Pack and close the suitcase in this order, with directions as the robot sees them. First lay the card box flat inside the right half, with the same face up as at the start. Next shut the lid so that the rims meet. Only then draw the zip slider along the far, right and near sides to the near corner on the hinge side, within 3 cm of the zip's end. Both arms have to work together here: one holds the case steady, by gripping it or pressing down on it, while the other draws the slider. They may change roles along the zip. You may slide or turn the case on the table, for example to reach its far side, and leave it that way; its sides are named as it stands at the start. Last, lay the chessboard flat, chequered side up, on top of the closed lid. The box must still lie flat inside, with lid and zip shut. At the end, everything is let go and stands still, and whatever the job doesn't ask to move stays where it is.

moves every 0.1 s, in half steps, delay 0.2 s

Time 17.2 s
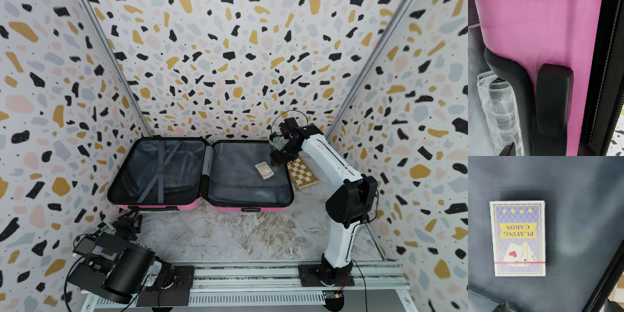C550 R553656373483595526590504544063 L394678319505529596498404529044

R567478516530478524486 L505512524
R568472519535476527486 L505512524
R552478514532476525493 L504510521
R551480511535472527488 L505506515
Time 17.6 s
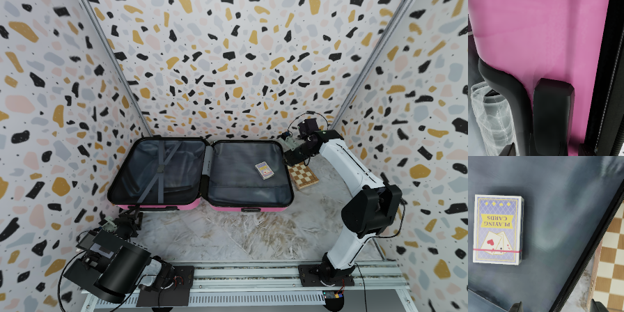C550 R565653373473590534586507550043 L394679322504529596498404529044

R552480510540470530488 L506504510
R534486508532474525492 L508502507
R532480512535474527488 L509502505
R527476513538470529489 L510502506
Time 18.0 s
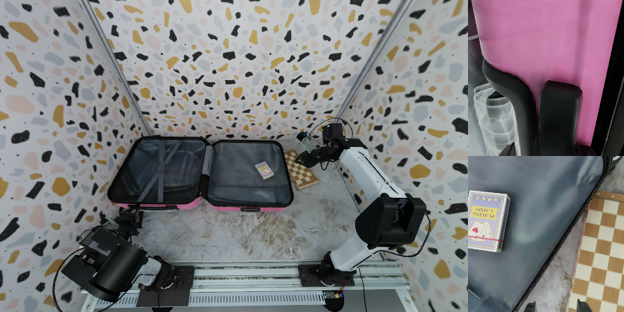C550 R577651372461581544582509556028 L393680324503529596497404529044

R532480505541466533486 L510502506502500501475
R542478504544468535492 L509502505502502501475
R526476503545468533493 L506504501501500498466
R513474501545468531500 L506510497497498494474
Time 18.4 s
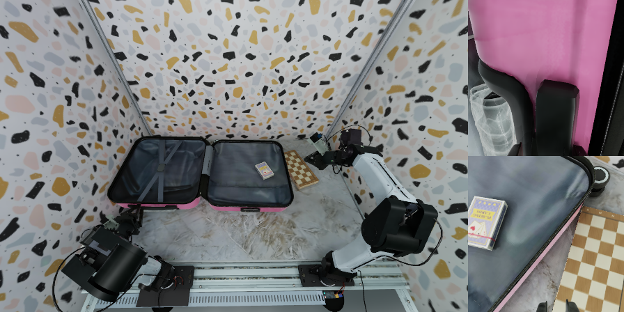C550 R585649372448568552576510564011 L394679325503528596499404528030

R503476502538472527493 L506510497497498494474
R502478501532476521500 L506510497496500491474
R496488502520482517500 L506504497497498494490
R495498501514486513500 L505498499498498496490
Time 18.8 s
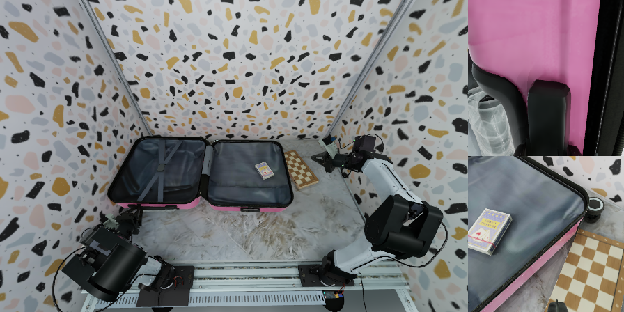C550 R590646372435551556568506573000 L394679325502527596501404527027

R495506501506490510500 L505480499498498503490
R497510501504494509500 L504462498500496512490
R499514502502496508500 L506434497503496523490
R499514502499496509500 L505408499509496533490
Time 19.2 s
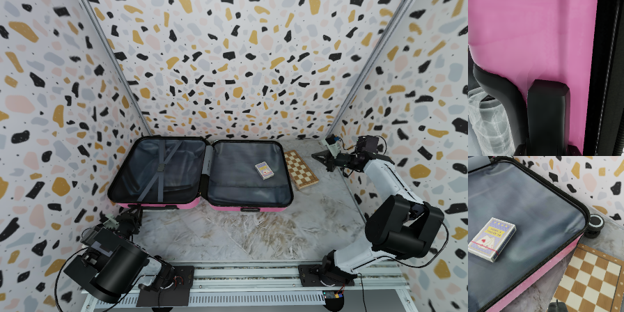C550 R590643373431546557564503576000 L394678325500529596502404529027

R501512503499496506500 L501412503513498533490
R501508503 L499394506519500543490
R501508503 L496370511523502555490
L494364515527504557490
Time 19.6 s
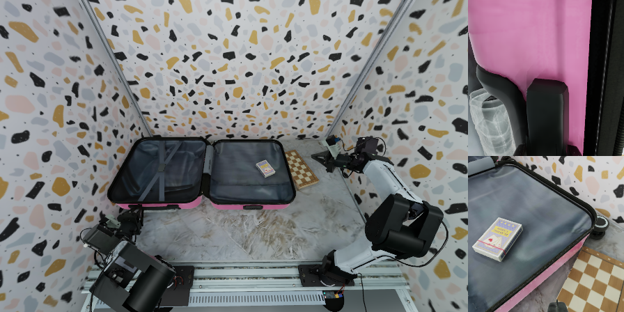C550 R589644372429543556563504577000 L397675323494534594503406534027

L497344517531506569490
L501330519535506576490
L500340521534510569490
L496354523535512562490
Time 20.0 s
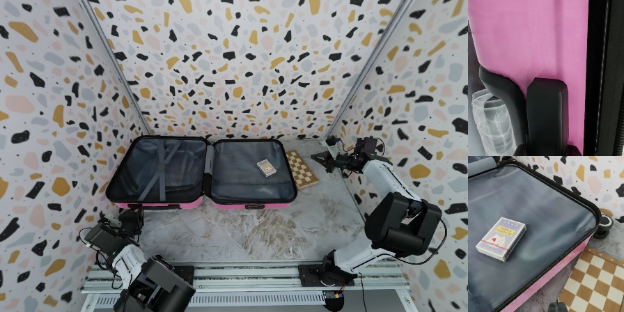C550 R589645373428543555563505578000 L399670322487535593510407537027

L495358525533516559490
L509334524538516571490
L507334523538516571490
L505336524539516569490
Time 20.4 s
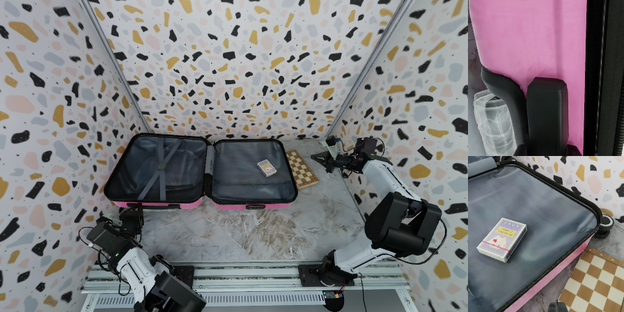C550 R589645373428543555562505578000 L400668321483535592514408538026

L500342528539520564490
L500346528538520562490
L498346527538520562490
L498346527538522562490
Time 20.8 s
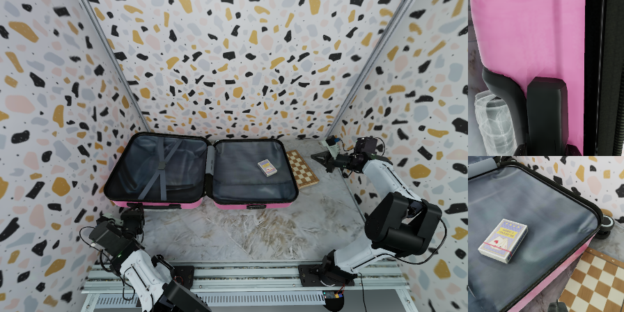C550 R589645373428543555562505578000 L401666321480535592517409538026

L498348527538522562490
L498354527537520559490
L511336525541518568490
L512352523539516560490
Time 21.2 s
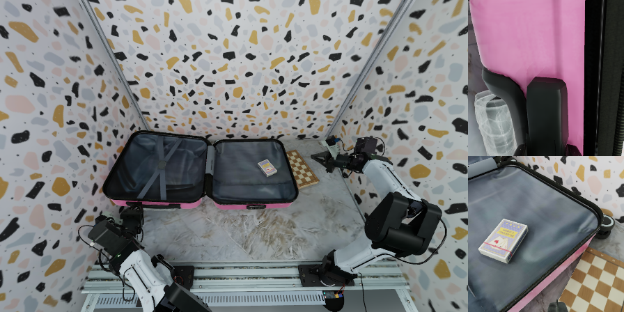C550 R589645373428543555562505578000 L401663321480534592521410538026

L514368520536514553490
L525374517532512553490
L538370515532510556490
L537374512532508556490
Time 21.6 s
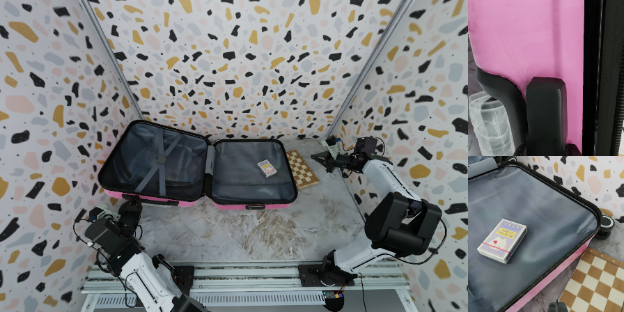C550 R589645373428543555562505578000 L402652323479524595539413531027

L545370510532510560490
L550370510532510560490
L543382509529510554490
L552382507530512557490
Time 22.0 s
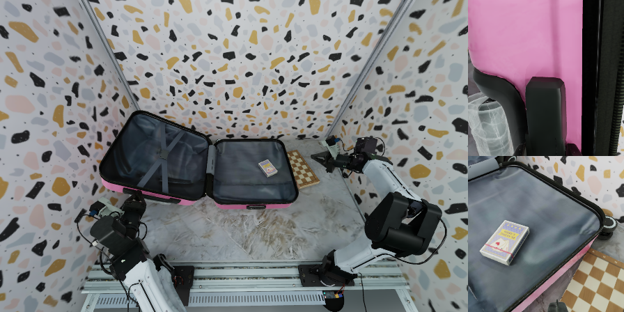C550 R589645373428543555563505578000 L408642323477516596554420526027

L558384508530512557490
L549398508529510549490
L554398506528512551490
L553408505526512550490
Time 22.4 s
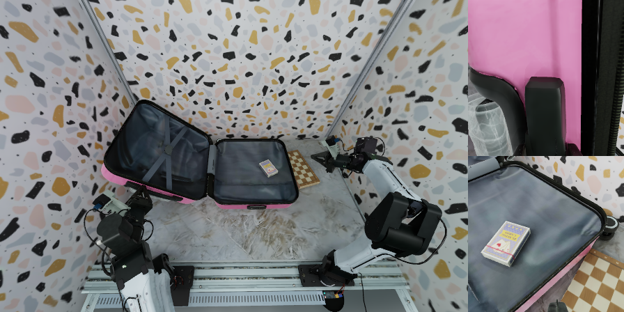C550 R589645373428543555563505578000 L416632324479509597570432521027

L559412506525512552490
L561416506525512552490
L543436506521508540490
L533446507518504536490
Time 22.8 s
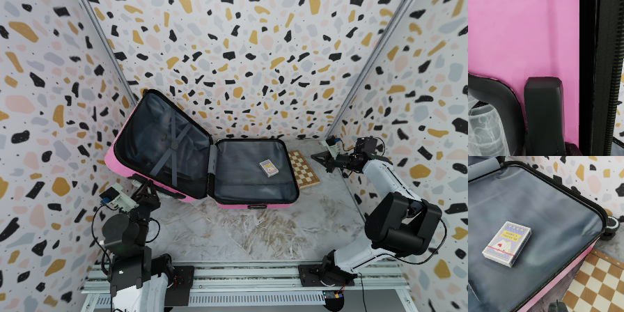C550 R589645373428543555563505578000 L426623324486500599583446511027

L523454509517500531490
L524454510519498532490
L515460511516498528490
L510466511515496525490
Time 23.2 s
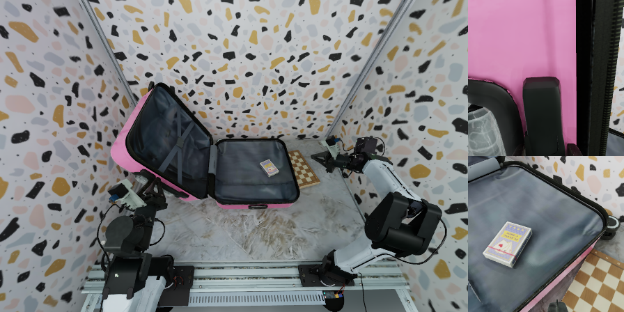C550 R589645373428543555563505578000 L433617323494495600590457503027

L507470511515494522490
L509470512515494522490
L509470512513494521490
L506472513513494521490
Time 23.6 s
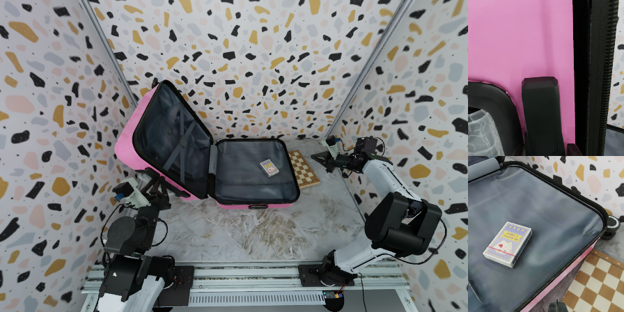C550 R589645373428543555563505578000 L437615323498492600593464499027

L506474513513494521490
L506474513511494520490
L502476513512494519490
L497478512512492516490
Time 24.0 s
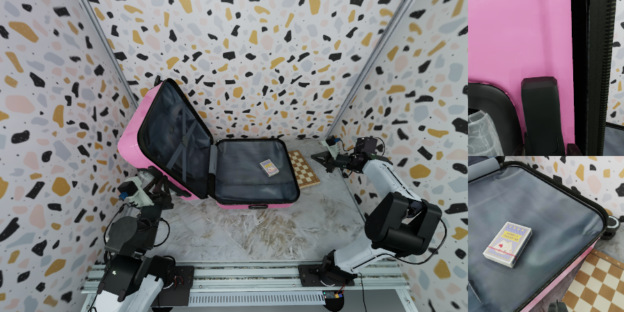C550 R589645373428543555563505578000 L440613323500491600595468497027

L493480512511492513490
L493482512511492513490
L493482512511492513490
L493482512511492513490
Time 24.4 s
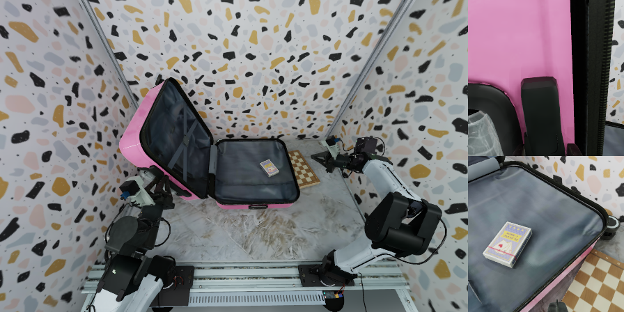C550 R589645373428543555563505578000 L441613323501491600595470496027

L493482512512492512490
L490484508510492511490
L487488506509490505490
L486490504508490502490
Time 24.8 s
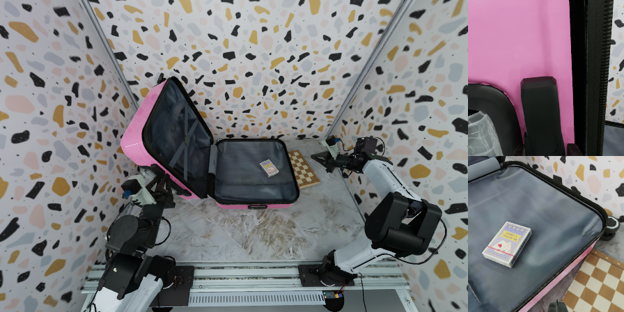C550 R589645373428543555563505578000 L442612324503490599596473495027

L486492501506490501490
L486494501505490499490
L484496500504490498490
L485496498504490498490
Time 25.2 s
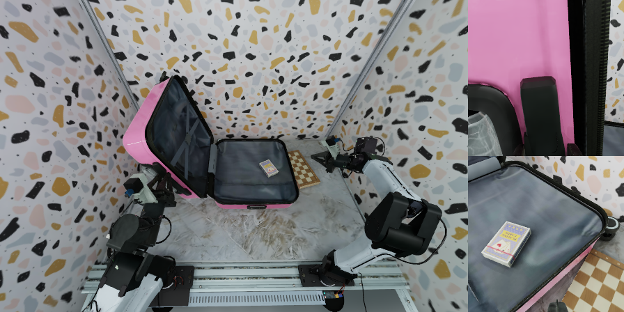C550 R589645373428543555563505578000 L443611325504488599597477493027

L485496498504492498490
L485496498502492497490
L485496498502492497490
L487496499502492497490
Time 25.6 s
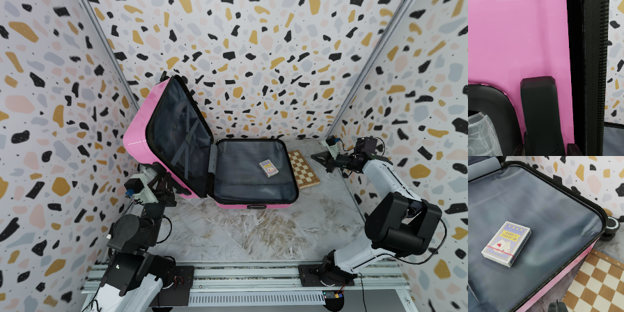C550 R589645373428543555563505578000 L443611325504487599597477493027

L487496499502492497490
L488496497502494497490
L491494499
L494494499
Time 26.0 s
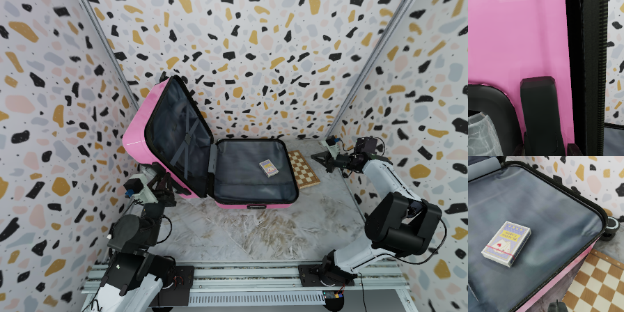C550 R589645373428543555563505578000 L442611325502487599597477495028

L495494497
L497494498
L497494498
L498494499
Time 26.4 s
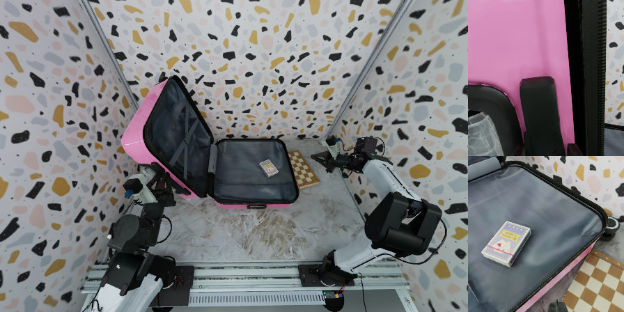C550 R589645373428543555563505578000 L442611325501487599597477496028

L499494497
L502492497
L502494497
L503494499
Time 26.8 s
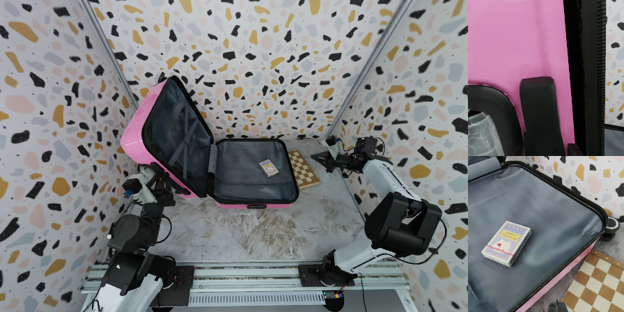C550 R589645373428543555563505578000 L441612325500487599597476497028

L503494499
L503494499
L504494498
L526486499503506511490
L549480499503508523490
L573472498503512534490
L590468501504516544490
L600472503504518549490
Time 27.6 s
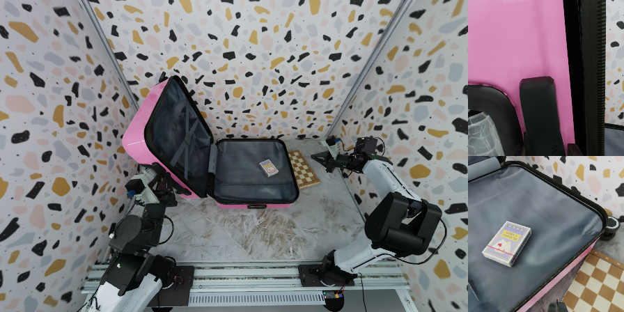C550 R589645373428543555563505578000 L444611324500487599598480497028

L608478501502520552490
L592486501502520545490
L597494501499522546490
L608502501497526549490
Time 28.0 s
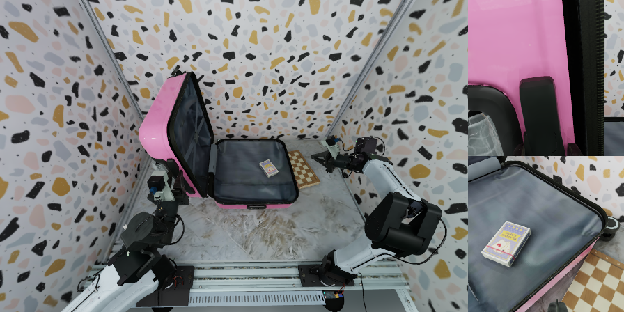C550 R589645373428543555563505578000 L455607325504486599600498496028

L602506499496524546490
L612514498496524551490
L619524498494526554490
L615530498493526552490
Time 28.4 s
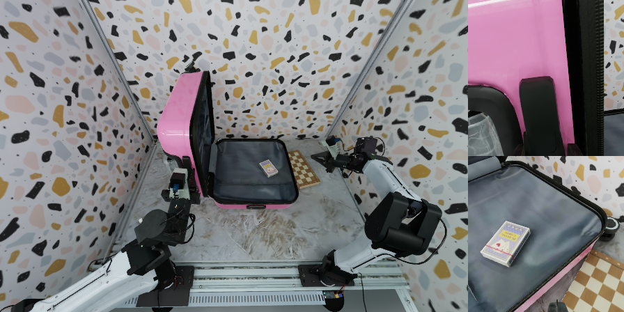C550 R589645373428543555563505578000 L465605325506487599599514495028

L618536497494526554490
L625550496491526559490
L618552497490526557490
L622562497489526558490
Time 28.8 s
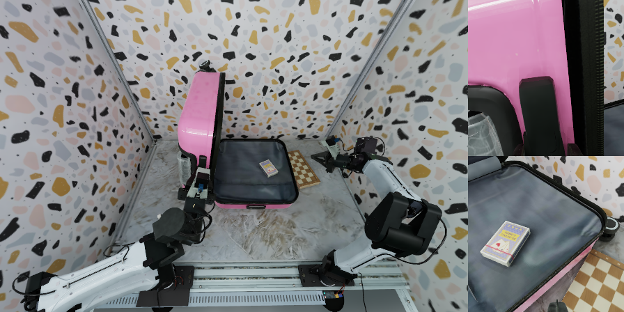C550 R589645373428543555563505578000 L476605326509489599595530495028

L625574496488526560490
L619578495486526559490
L620588493487524562490
L620600493486524564490
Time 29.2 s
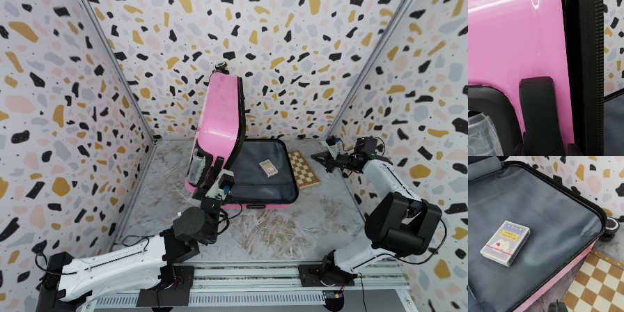C550 R589645373428543555563505578000 L488607326511491599589546495028

L611600493486524559490
L610610495484524563490
L608616494483522564490
L598610495485520558490
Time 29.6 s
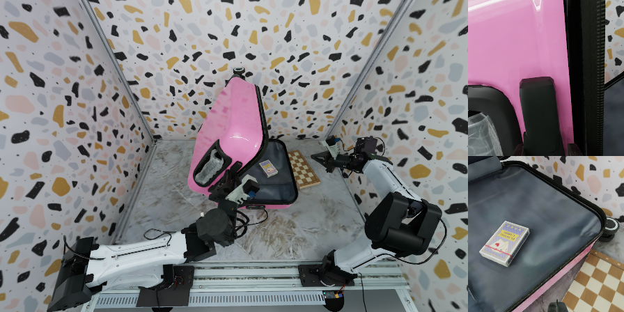C550 R589645373428543555563505578000 L500612326513494599579562493028

L594618494485520558490
L586622495486518556490
L575610495486514548490
L572610496487512546490
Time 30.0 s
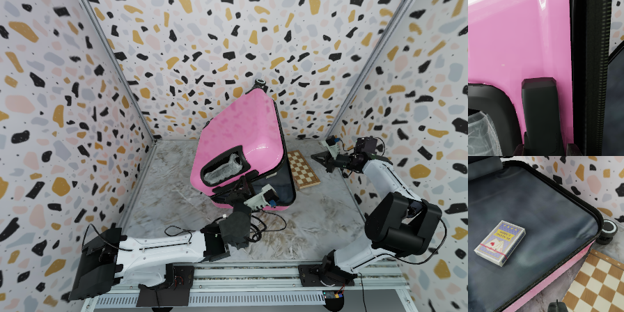C550 R589645373428543555563505578000 L512622326517500599561579489027

L565608496487510541490
L553594496489508531490
L549596496488506528490
L546596497488504528490
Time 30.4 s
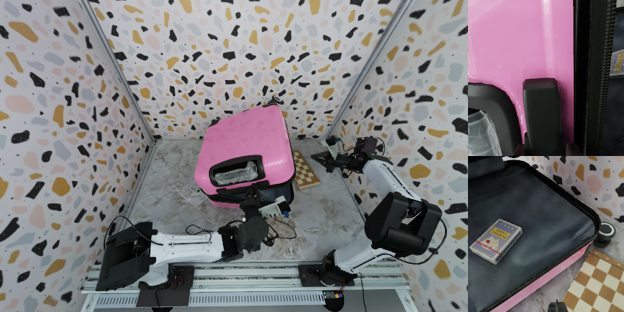C550 R589645373428543555563505578000 L522635326519507598536592486027

L540584495490504522490
L536584498490504522490
L532578498492504518490
L527572497491502516490
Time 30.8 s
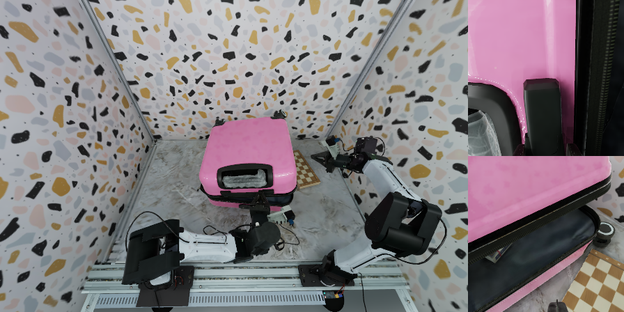C550 R589645373428543555563505578000 L528648325517512598516598485027

L522560499490502508490
L517548498492502502490
L514540499492500498490
L513536498491500495490
